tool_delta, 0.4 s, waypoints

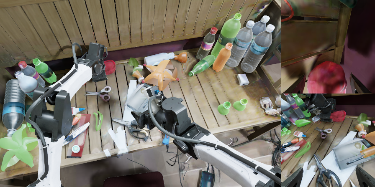R 9 650 306, -62 48 62, 76 21 61, 88. L -205 763 575, -8 81 58, -22 -58 78, 73. Camera 797, 0 87 49, 100 0 0

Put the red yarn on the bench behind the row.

R500500500500500500501 L499500487501501501485
